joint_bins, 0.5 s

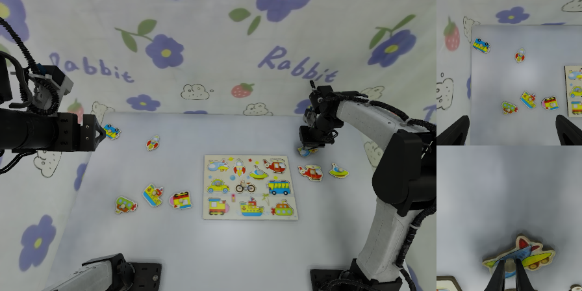R joints 6 128 99 -62 0 6, 420 -266 19, -1 0 -100, 0 -100 0, 12. L joints 12 76 98 -83 6 11, 277 353 311, 50 0 -87, 0 -100 0, 94. Camera 56 50 678, 48 1 -88, 3 -100 0

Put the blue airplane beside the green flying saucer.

118 83 93 119 128 118 0 128 128 128 128 128 128 255
